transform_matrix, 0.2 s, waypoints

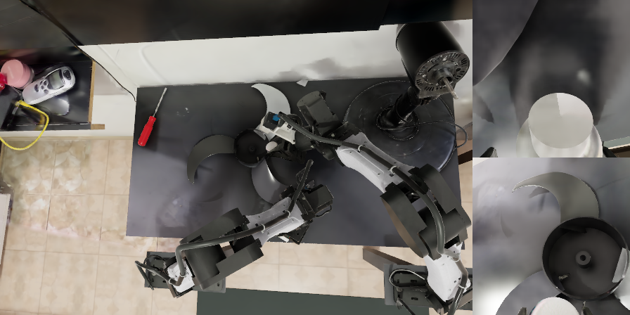R 340 82 134, -8 81 -58, 94 -14 -32, 33. L 130 57 29, -22 14 -97, -48 -88 -2, 65. Camera 147 0 1081, 17 18 -97, 3 -98 -18
right matrix: 0.343 0.936 -0.077 0.340 0.571 -0.143 0.808 0.082 0.746 -0.321 -0.584 0.134; gripper: 0.033
left matrix: 0.851 -0.478 -0.216 0.130 -0.457 -0.878 0.143 0.057 -0.258 -0.023 -0.966 0.029; gripper: 0.065

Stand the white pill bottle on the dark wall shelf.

right matrix: 0.344 0.936 -0.078 0.340 0.572 -0.143 0.808 0.082 0.745 -0.322 -0.585 0.134; gripper: 0.031
left matrix: 0.856 -0.470 -0.216 0.129 -0.452 -0.882 0.132 0.053 -0.253 -0.015 -0.967 0.025; gripper: 0.060
